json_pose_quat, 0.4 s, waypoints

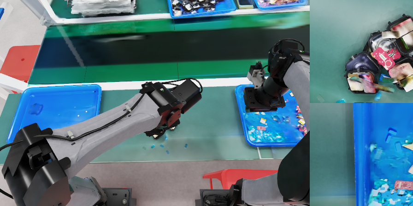R 279 -288 111, 5 -1 -100, 2 -100 1, 30. L 231 25 112, 27 13 -95, 38 -92 -2, 44. Camera -3 0 702, 46 5 -89, 2 -100 -5
{"right": {"position": [0.279, -0.288, 0.111], "rotation": [0.005, 1.000, 0.009, 0.025], "gripper": 0.030}, "left": {"position": [0.231, 0.025, 0.112], "rotation": [0.039, -0.970, -0.190, -0.145], "gripper": 0.044}}

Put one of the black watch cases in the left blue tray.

{"right": {"position": [0.285, -0.244, 0.107], "rotation": [0.014, 0.999, -0.051, 0.008], "gripper": 0.062}, "left": {"position": [0.247, 0.152, 0.097], "rotation": [0.017, -0.979, -0.185, -0.082], "gripper": 0.038}}
